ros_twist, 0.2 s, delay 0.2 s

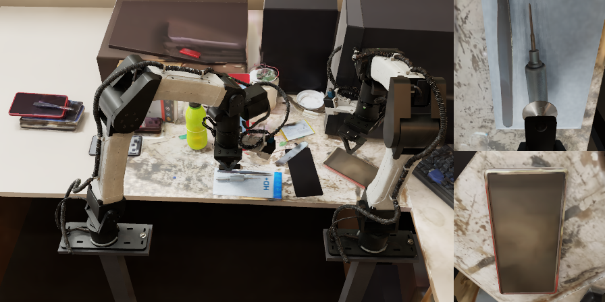R 247 -304 113, 1 0 -100, 79 -62 1, 93. L 193 25 67, 1 -2 -100, -100 1 -1, 15. Camera -661 4 1019, 69 2 -73, 3 -100 0

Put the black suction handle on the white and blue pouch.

right_twist: {linear: {x: 0.000, y: 0.000, z: 0.000}, angular: {x: 0.00, y: 0.00, z: 0.00}}
right_gripper: {position: 0.094}
left_twist: {linear: {x: -0.019, y: -0.068, z: -0.032}, angular: {x: -0.02, y: 0.00, z: -0.12}}
left_gripper: {position: 0.000}
